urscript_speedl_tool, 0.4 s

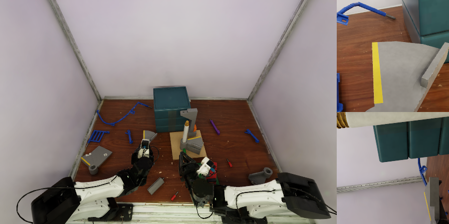R 64 666 302, -30 7 95, -9 99 -10, 21. L -124 748 387, -1 27 96, 99 16 -3, 42. Camera 874, 0 77 64, 100 0 0

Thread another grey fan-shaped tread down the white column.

speedl(in_tool([0.000, 0.000, 0.000, 0.00, 0.00, 0.00]), a=5) # right
rq_move(203) # right
speedl(in_tool([0.136, -0.005, -0.115, -0.49, 0.08, 0.06]), a=5) # left
rq_move(255) # left
